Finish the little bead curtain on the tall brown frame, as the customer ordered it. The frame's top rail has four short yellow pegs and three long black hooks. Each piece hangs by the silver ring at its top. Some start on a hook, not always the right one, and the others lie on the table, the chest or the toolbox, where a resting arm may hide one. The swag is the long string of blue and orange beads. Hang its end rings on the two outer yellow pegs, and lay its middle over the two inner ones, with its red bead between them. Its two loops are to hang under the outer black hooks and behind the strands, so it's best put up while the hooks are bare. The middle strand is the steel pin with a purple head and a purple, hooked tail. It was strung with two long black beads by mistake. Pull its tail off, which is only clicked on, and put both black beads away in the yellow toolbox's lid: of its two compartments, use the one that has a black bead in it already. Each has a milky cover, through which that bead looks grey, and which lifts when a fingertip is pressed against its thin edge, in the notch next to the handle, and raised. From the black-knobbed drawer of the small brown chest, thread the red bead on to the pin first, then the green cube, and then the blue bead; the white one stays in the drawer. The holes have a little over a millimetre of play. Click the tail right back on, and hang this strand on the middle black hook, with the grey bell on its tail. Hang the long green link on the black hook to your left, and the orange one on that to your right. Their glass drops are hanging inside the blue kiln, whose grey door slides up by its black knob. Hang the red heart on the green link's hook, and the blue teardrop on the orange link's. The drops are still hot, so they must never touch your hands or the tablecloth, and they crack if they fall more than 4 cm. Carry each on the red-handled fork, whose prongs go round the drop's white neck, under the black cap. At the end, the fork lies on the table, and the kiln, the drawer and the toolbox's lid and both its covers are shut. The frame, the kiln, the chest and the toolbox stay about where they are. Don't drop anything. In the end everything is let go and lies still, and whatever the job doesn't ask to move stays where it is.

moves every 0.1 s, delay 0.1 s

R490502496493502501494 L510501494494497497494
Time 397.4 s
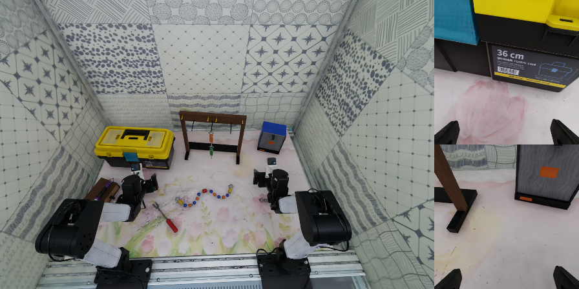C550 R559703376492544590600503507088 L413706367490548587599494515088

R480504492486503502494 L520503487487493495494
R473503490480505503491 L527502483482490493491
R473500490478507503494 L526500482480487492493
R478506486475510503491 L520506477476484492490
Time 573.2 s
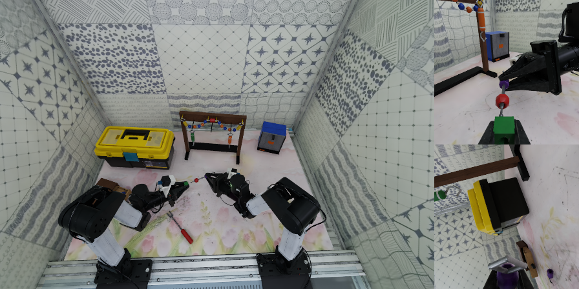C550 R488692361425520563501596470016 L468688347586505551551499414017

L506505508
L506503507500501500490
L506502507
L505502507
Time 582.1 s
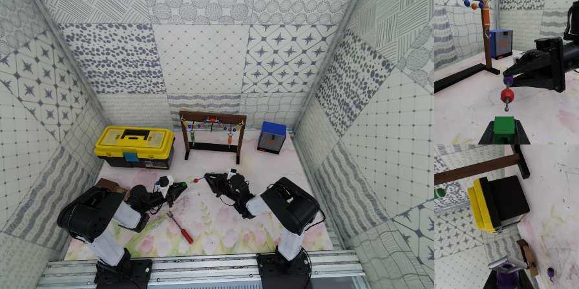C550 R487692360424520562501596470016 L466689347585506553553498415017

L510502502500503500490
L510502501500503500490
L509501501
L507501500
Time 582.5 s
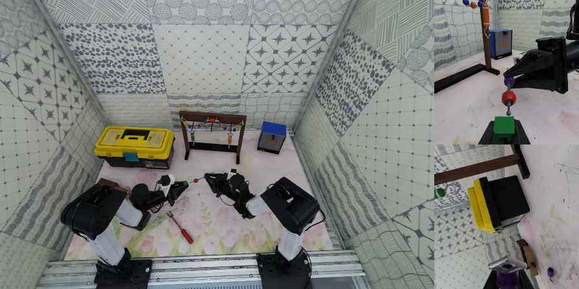C550 R487692360424520562501596470016 L467689348585506552552498415017

L506501499
L506502499
L506502499
L505502499
L504501499
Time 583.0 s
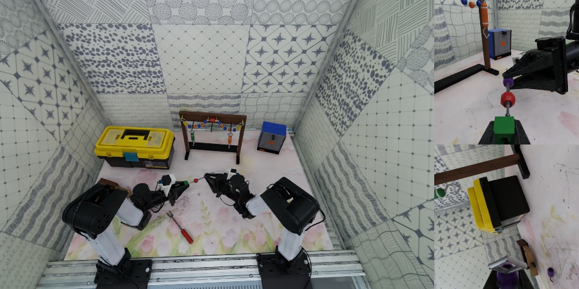C550 R487692360424520562501596470016 L468689348585506552552498414017

L502500500
hold
hold
hold
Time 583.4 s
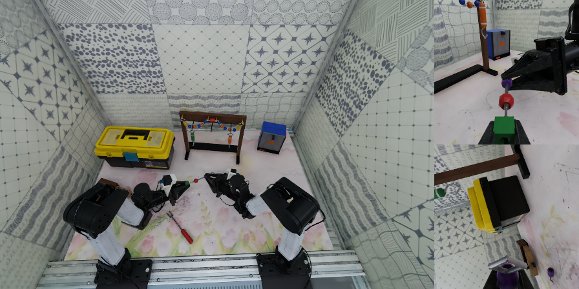C550 R487692360424520562501596470016 L469689348586506551551498414017

hold
L501501500
L503501500500501500490
L504501500
L504500501
L503499502500501500490
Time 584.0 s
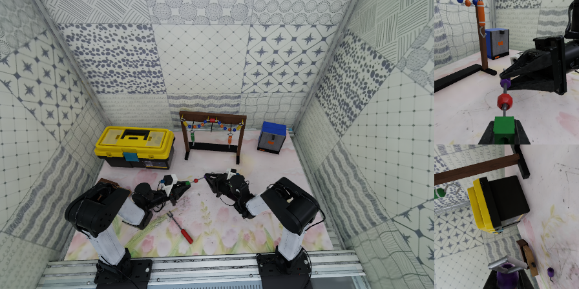C550 R487692360424520562501596470016 L470690348586506550550498414017

L503499503
L503501503
L504502502500501501490
L504502502
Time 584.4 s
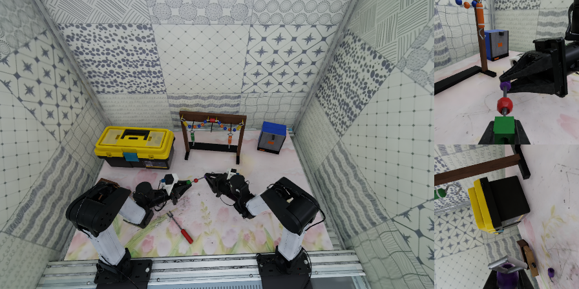C550 R487692361424519562500596471016 L471689349587505550550498413017

L504502502
L503502501
L502502500
hold
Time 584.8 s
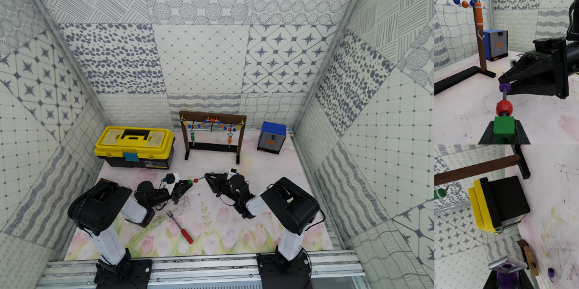C550 R487692361424519562500596471016 L472689350587505549549498413017

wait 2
L503502501500501500490
L506502503
L508502504500502500490
L508501504501502500490
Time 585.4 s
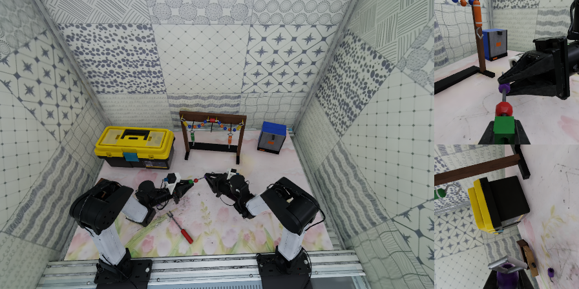C550 R487692361424519562500596471016 L473690350587506548548498413017

L507502504
L508502504500502500490
L505502503
L505501503500502500490
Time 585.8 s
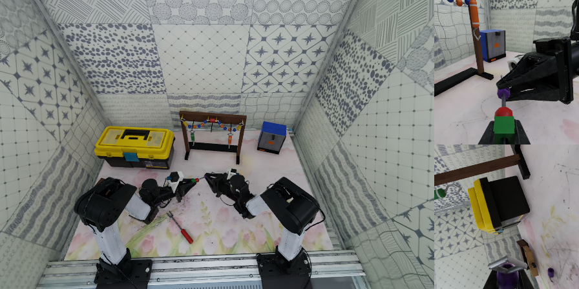C550 R487692361424519562500596471016 L476690352588505547547499412017

L506502503
L505502502
L503501501
hold
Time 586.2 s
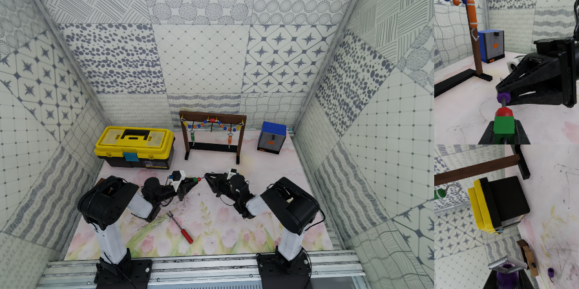C550 R487692361424519562500596471016 L477691353589505546546499411017

hold
hold
L500501500500501500514
L500501500501501500511
L500501500500501500508
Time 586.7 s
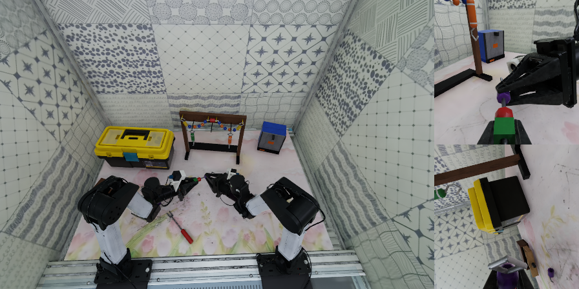C550 R487692361424519562500596471016 L478691353589505545546499411023

hold
hold
hold
L486499495501500500506
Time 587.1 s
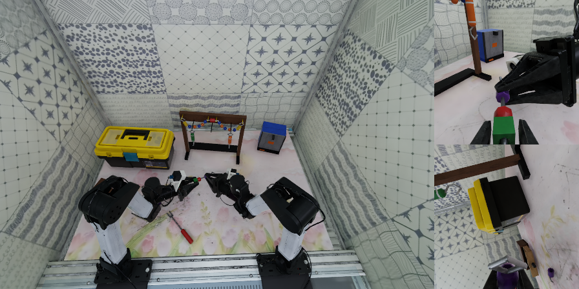C550 R487692361424519562500596471016 L478691353589505545545498411027

L472499490501499500506
L471499489
L466496490500500503500
L465492492501502506500
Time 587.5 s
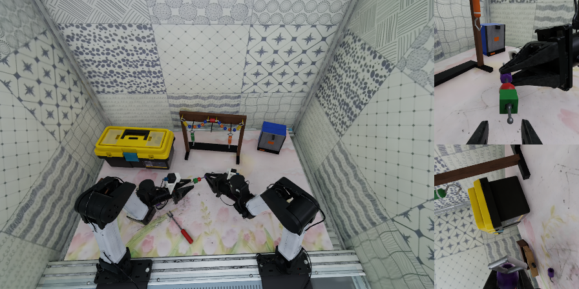C550 R487692361424519562500596471016 L471693351589508546546496411032

L467495492499502508500
L465506491495503511500
L464518488490504515500
L463521490488503515500
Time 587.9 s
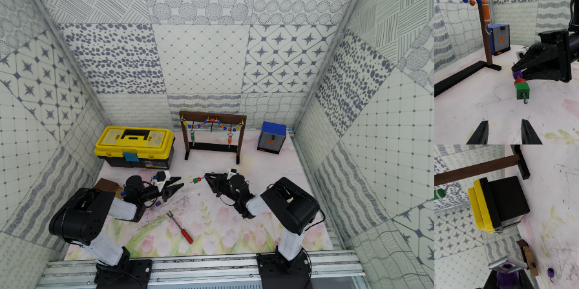C550 R487692361424520562500596470016 L459689351587513547547503412032

L462518490489504516500
L462520488487505516500
L463520485487505515500
L463520481486505515493
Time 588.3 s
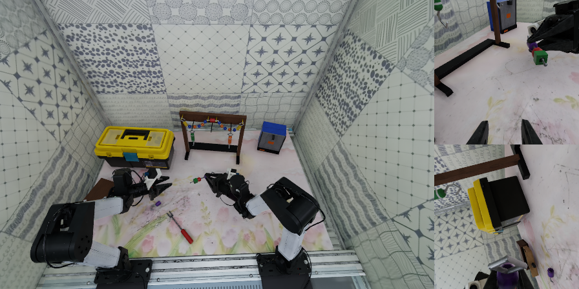C550 R487692361424520562500596470016 L445692353583530547548505412032

L463519478486505515493
L466515479487505514500
L464517480487504514500
L462520479486504515500
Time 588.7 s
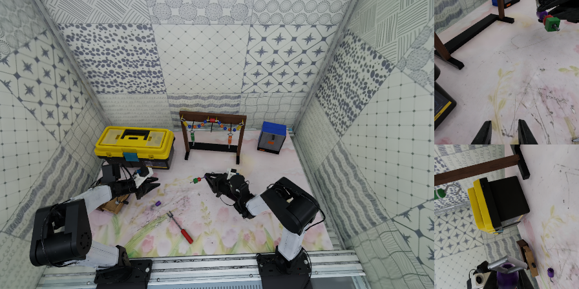C550 R487692361424520562500596470016 L431695353577547543545506411026

L464519480486503515500
L463516481486503515500
L462514481486504516500
L463514482486503514500
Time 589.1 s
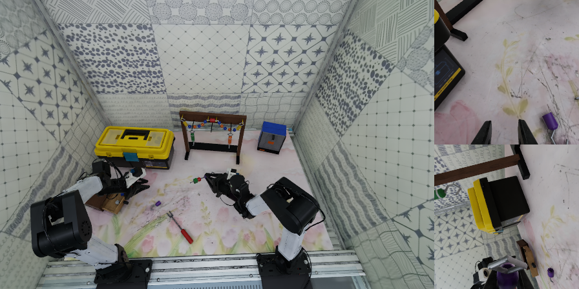C550 R487692361424520562500596470016 L418699352569562538544506410026

L462513481486503515500
L461513480486503515500
L464512482486502514500
L462512483486502514500
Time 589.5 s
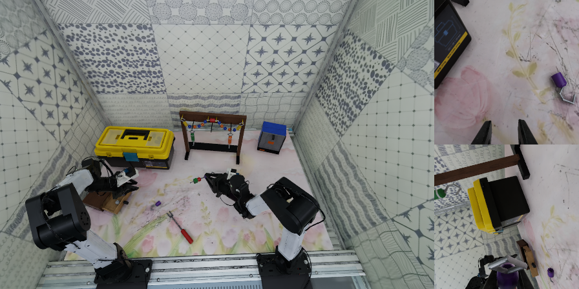C550 R487692361424520562500596470016 L406701351559574533542507410026

L462512482486502514500
L463511482486501513500
L467510482487501512500
L474510483487501510500
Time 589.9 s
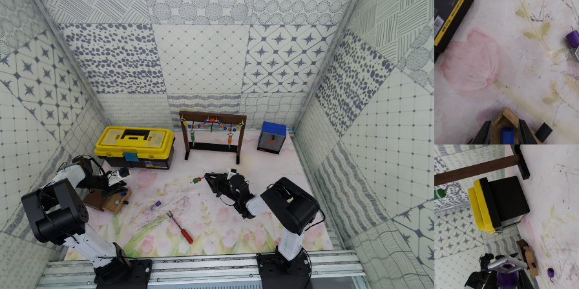C550 R487692361424520562500596470016 L393704350547584527541507409026

L480510484488501508500
L484509484489501506500
L488507484491500504500
L494507486492500502500
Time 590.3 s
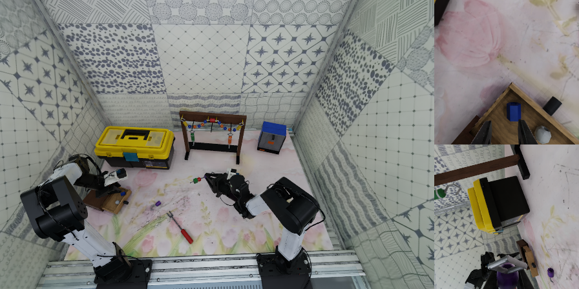C550 R487692361424520562500596470016 L386706350538590522539506408026

L500508487493500500500
L503509489493500499500
L505510491494500499500
L506511491494500499500
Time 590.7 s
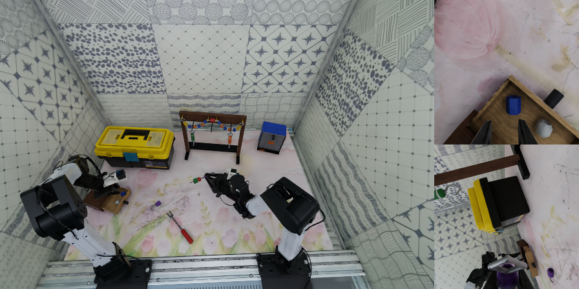C550 R487692361424520562500596470016 L385708349536591520539505408026

L507510491494499498500
L507509489494499498500
L507507488494499497500
L508506487493499497500
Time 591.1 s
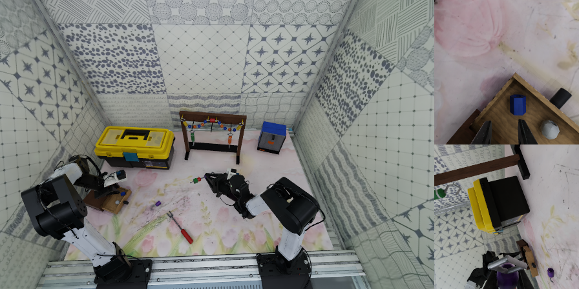C550 R487692361424520562500596470016 L384709350535591521539506408026

L508506487493499497500
L508506487493499497500
L507505488494499497500
L506503490495499498500
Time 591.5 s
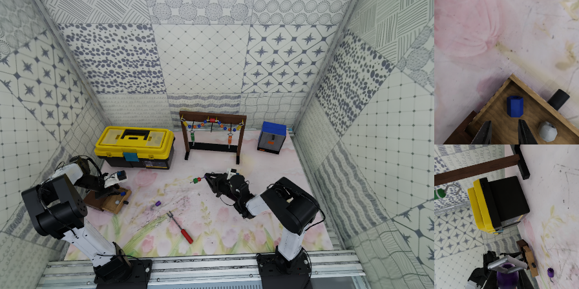C550 R487692361424520562500596470016 L384710349536591519539504408026

L504501493497499498500
L502500496
L501499498
hold
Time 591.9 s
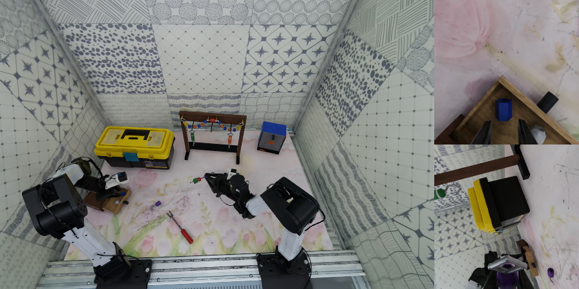C550 R487692361424520562500596470016 L386711347537591516540500408026

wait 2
L499500502
L499502503
L500504503
L501505503
L501507504
L501507505
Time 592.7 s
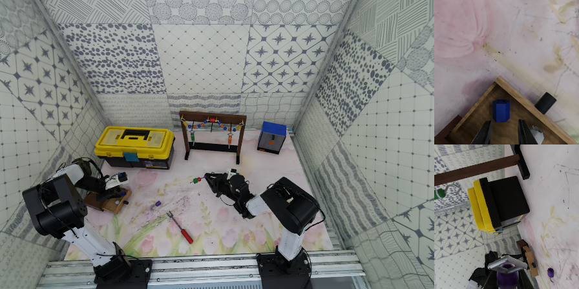C550 R487692361424520562500596470016 L386712346538591515540498408026

L502508506
L502509506
L502510507
L502510507
